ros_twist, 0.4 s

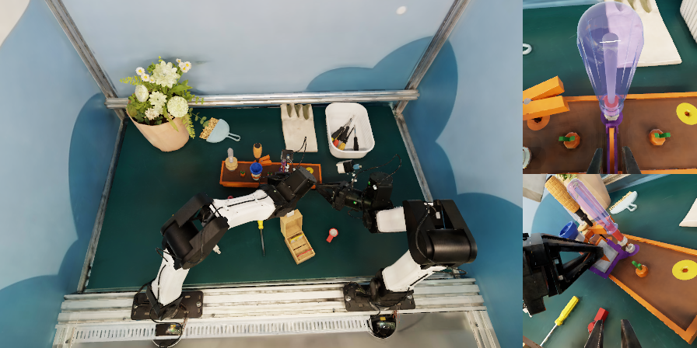R 326 -168 101, 50 82 -27, 61 -55 -57, 16. L 381 -52 99, 81 -8 -58, -11 -99 -2, 14. Camera -88 44 935, 49 -2 -87, -3 -100 1

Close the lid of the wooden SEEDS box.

right_twist: {linear: {x: 0.000, y: 0.000, z: 0.000}, angular: {x: 0.00, y: 0.00, z: 0.00}}
right_gripper: {position: 0.016}
left_twist: {linear: {x: -0.082, y: 0.000, z: 0.052}, angular: {x: 0.13, y: 0.07, z: -0.18}}
left_gripper: {position: 0.015}
